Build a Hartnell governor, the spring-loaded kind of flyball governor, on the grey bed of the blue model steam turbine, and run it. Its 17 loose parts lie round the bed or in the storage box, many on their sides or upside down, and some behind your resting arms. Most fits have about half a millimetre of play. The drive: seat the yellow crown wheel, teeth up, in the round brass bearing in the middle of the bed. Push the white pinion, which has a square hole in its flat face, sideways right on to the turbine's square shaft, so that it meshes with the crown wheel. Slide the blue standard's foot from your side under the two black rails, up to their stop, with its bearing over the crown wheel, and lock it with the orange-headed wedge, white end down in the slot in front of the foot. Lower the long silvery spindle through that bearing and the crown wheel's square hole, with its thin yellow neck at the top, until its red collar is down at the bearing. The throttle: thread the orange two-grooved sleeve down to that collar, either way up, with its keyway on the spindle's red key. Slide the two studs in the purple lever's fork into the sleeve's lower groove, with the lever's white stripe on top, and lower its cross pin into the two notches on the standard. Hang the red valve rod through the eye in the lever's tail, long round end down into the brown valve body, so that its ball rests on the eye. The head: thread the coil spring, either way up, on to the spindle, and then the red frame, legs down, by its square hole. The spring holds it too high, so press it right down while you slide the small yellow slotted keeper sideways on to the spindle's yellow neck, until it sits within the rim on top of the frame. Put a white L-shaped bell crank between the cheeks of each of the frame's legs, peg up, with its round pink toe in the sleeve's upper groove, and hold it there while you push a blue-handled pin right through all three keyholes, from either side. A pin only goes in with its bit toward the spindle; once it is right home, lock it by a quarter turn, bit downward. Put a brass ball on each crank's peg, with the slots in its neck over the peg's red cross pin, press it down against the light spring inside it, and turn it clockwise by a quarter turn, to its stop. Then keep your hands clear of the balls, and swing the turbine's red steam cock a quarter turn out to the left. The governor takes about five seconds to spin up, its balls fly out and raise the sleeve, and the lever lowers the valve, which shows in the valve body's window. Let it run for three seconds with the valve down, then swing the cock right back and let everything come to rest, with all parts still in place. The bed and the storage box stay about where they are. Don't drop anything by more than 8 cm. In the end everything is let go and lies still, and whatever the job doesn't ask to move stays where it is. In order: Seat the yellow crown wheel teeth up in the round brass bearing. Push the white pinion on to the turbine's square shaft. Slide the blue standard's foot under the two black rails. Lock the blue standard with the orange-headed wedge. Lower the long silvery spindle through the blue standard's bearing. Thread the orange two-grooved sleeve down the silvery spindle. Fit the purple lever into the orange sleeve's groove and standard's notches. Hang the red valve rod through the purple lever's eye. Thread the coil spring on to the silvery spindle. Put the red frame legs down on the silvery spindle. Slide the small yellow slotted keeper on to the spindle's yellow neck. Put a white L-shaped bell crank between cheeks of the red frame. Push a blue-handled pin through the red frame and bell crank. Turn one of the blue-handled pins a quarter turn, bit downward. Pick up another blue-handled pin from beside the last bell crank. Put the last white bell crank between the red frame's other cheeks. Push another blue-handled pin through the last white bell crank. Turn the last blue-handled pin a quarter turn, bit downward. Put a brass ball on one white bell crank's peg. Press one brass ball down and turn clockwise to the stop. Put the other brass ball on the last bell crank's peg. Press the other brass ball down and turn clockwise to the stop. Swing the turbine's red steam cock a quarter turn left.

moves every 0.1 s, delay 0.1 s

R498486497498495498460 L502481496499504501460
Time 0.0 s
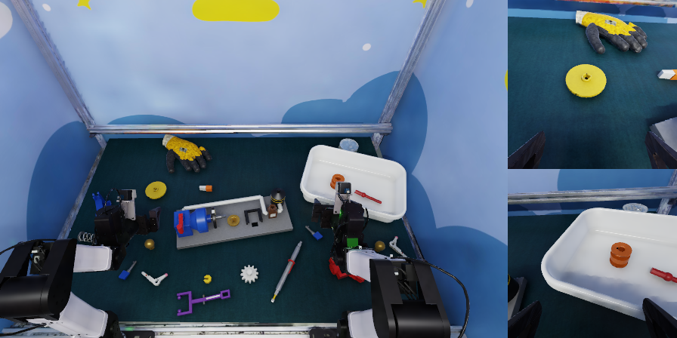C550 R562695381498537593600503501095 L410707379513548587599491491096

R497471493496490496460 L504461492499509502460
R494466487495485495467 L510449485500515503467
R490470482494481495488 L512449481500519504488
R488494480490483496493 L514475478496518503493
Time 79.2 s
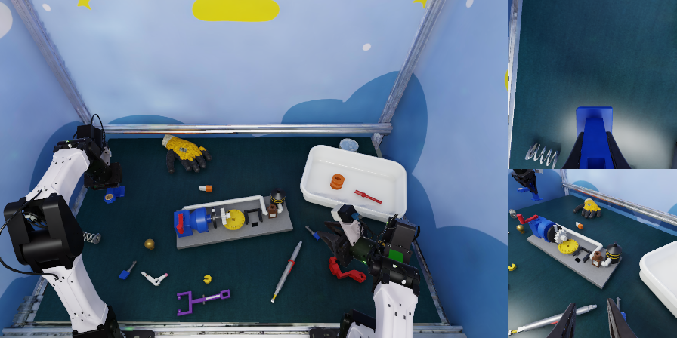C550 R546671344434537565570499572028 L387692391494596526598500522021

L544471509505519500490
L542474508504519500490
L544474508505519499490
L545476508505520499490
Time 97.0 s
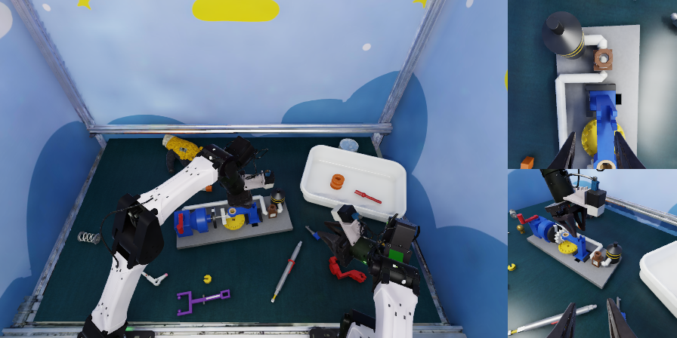C550 R546671344434537565570499572028 L494692380533594510517504402037

L466482502490510493500
L475500494487514492500
L479508492486515491500
L481506495488515488500
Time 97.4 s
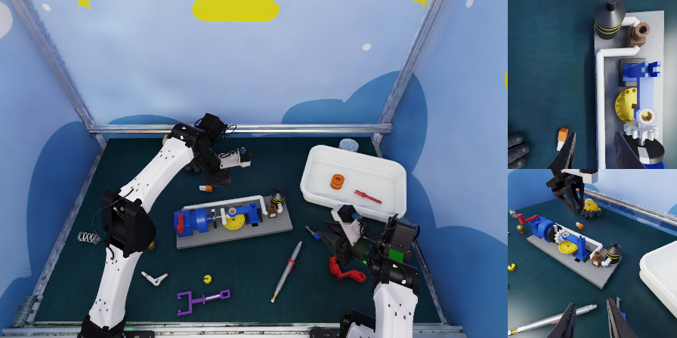C550 R546671344434537565570499572028 L479686391538592510515504401037

L478501498490514486500
L479498498492513485500
L480498497493512484500
L482499496494512483500
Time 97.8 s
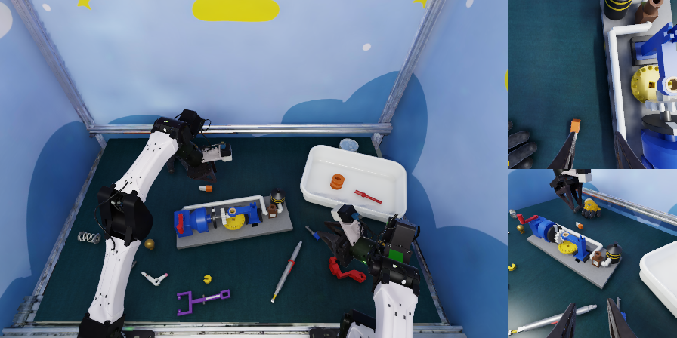C550 R546671344434537565570499572028 L466689399546589504509500400037

L483499496494511482500
L483500497496510481500
L482501496496510481500
L483501494496509481500
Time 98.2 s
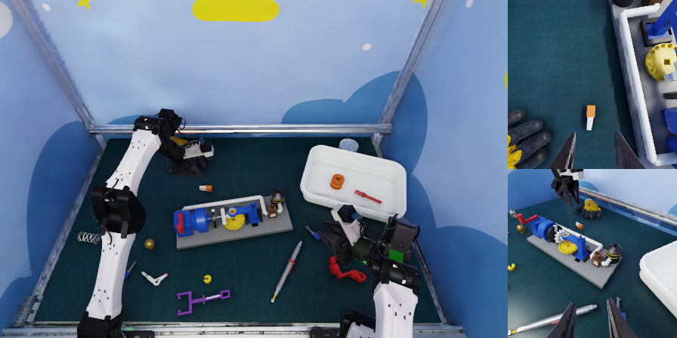C550 R546671344434537565570499572028 L454691405556583504504502400037

L486507495497508481500
L488513493496507482500
L492513493496507482500
L502515495497506484500
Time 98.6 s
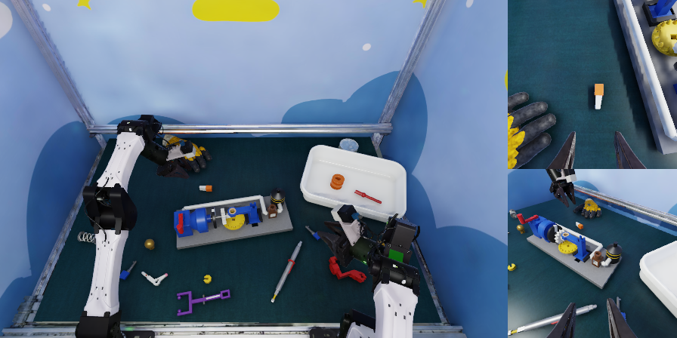C550 R546671344434537565570499572028 L442697409564577503501504400037

L511518492495505486500
L517515488494504488500
L519508490496503489500
L519501492498503489500
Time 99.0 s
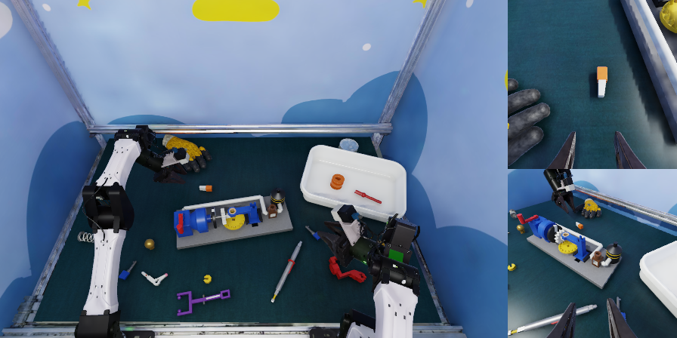C550 R546671344434537565570499572028 L438708410568573501500501400037

L519493493499503490500
L519488493499503490500
L520489490497502491500
L521491488496502491500
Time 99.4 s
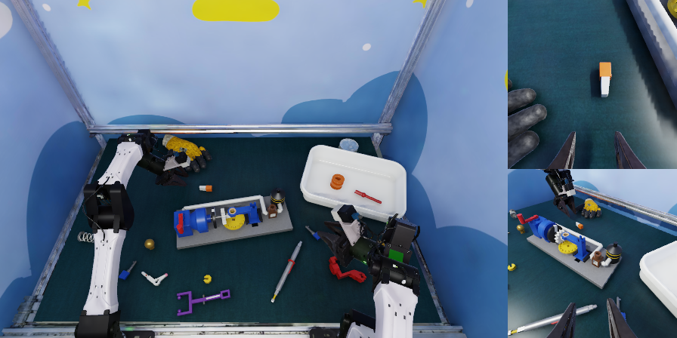C550 R546671344434537565570499572028 L438711411570572502499504400037

L522493487495502491500
L524488488496502491500
L523483489497502492500
L521482488496502492500
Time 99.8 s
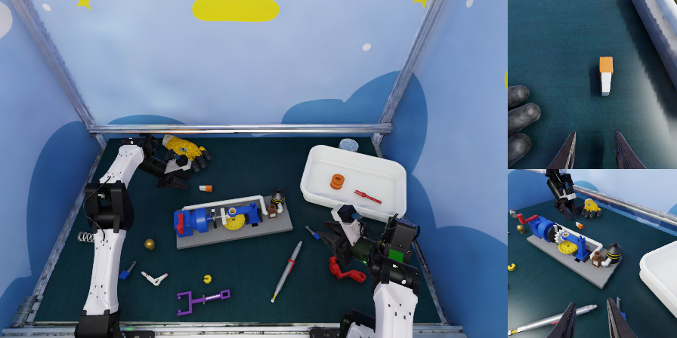C550 R546671344434537565570499572028 L439716411570571501499503400037

L521478488496502492500
L521477488496502492500
L521477488496502492500
L521477488496502492500
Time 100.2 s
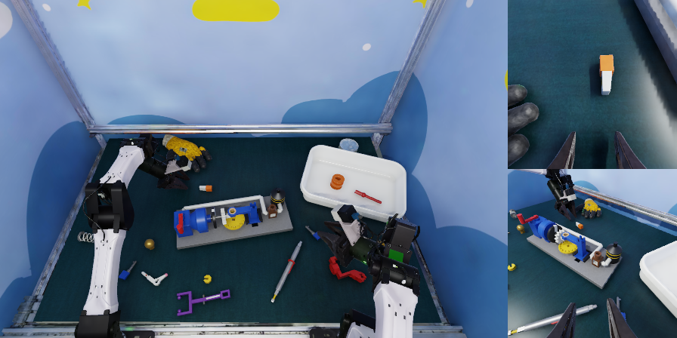C550 R546671344434537565570499572028 L439716411570571501499503400037

L519479489496502493500
L513480491497501494500
L506483495499500496500
L500487500
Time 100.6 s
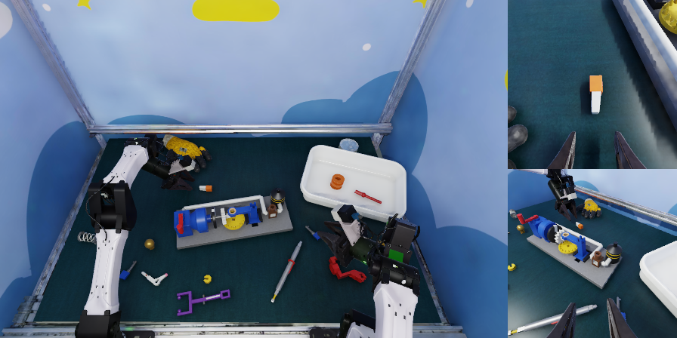C550 R546671344434537565570499572028 L444713408574567497496500400037

L499494501
L498503500
L498506500
L499506500
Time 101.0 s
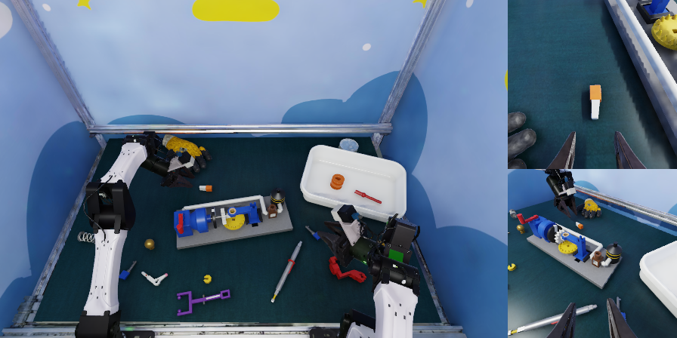C550 R546671344434537565570499572028 L445709408576565498496501400037

L499506500
L499506500
L499506500
L499506500
L499506500
L499505500
L499504500
L499504500
L499504500
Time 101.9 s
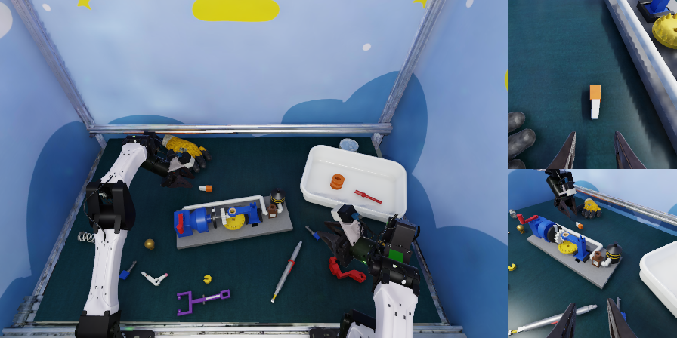C550 R546671344434537565570499572028 L445709408576565498496501400037

L499504500
L499503500
L499503500
R496487516499495500509 L500503500
R491475533498490499509 L500502500
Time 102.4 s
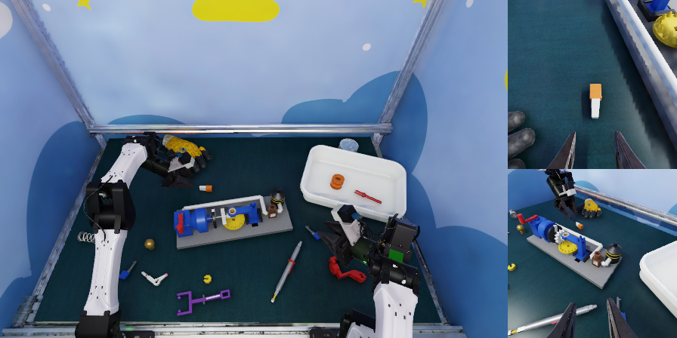C550 R546671344433537565569499572030 L445710408575566498496501400037

R489470544498488498506
R489475545500490497500
R491483538500493497500
R488485537502493497500
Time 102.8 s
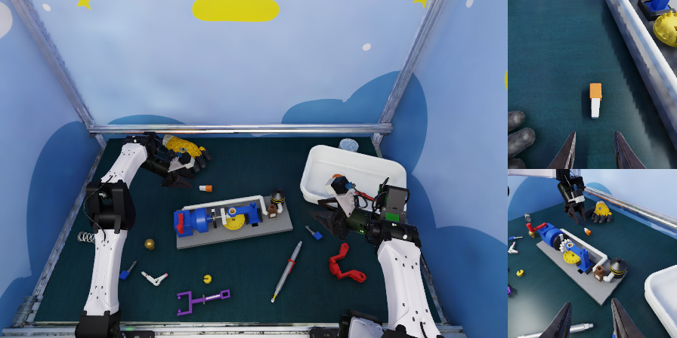C550 R541664356425540552559505581037 L445710408575566498496501400037

R487488541502493497500
R486493540501493496500
R485496540501494496500
R483498540502494496500
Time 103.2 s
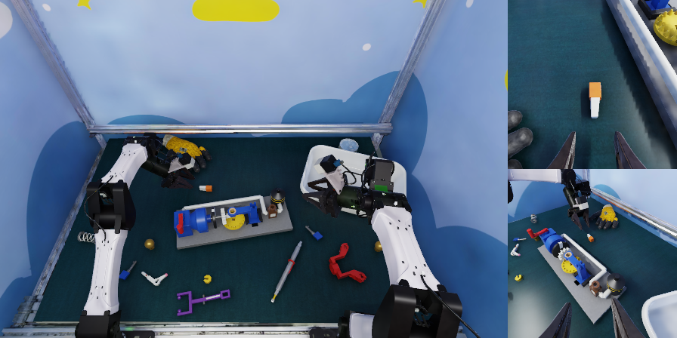C550 R535661368420541544550505586037 L445711408575566497496500400037

R482500538501494497500
R480504538501494497500
R478507537502494497500
R478508535502494496500
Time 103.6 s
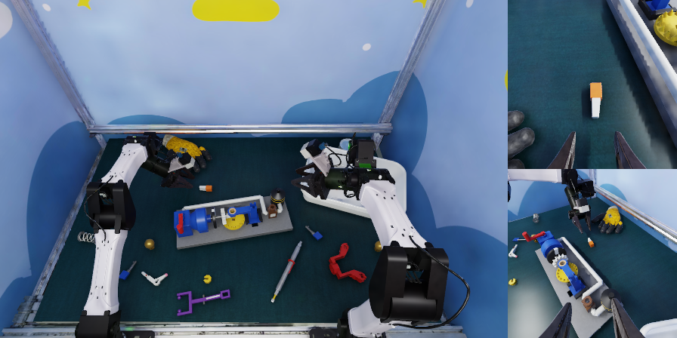C550 R528662380417543536543506590037 L445710408575566498496501400037

R476511534502494496500
R475513534502494497500
R475515531501495497500
R474518529501495497500
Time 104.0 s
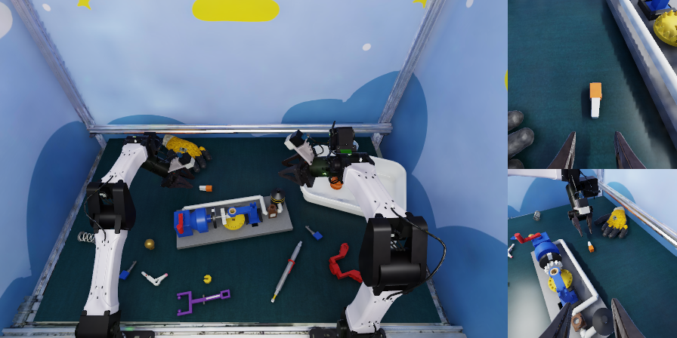C550 R519665390415544529535506594037 L445710408575566498496500400037

R473519528502495497500
R473518527502495497500
R471521526502495497500
R470524524502495497500
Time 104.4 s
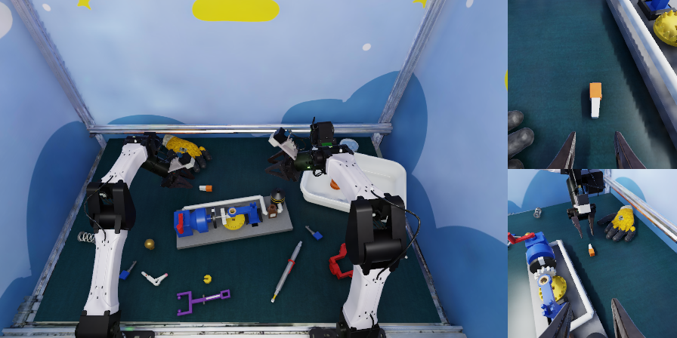C550 R509671397414545522528507596037 L445710408575566498496500400037

R472525522502496497500
R471527520502496497500
R470527520502496497500
R471526519502496497500
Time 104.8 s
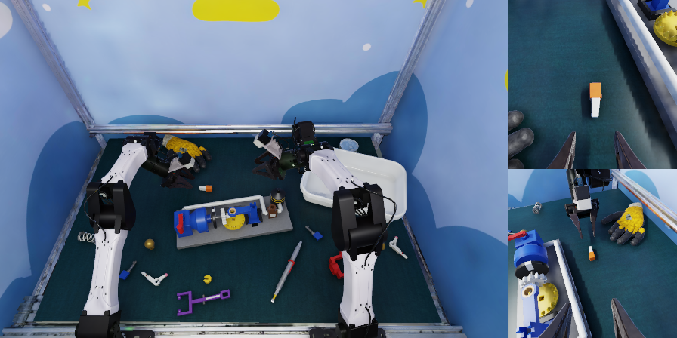C550 R499679402413547516521507597037 L445710408575566498496500400037

R470529516502496497500
R470531514502496497500
R471532513502496498500
R470533511502496498500
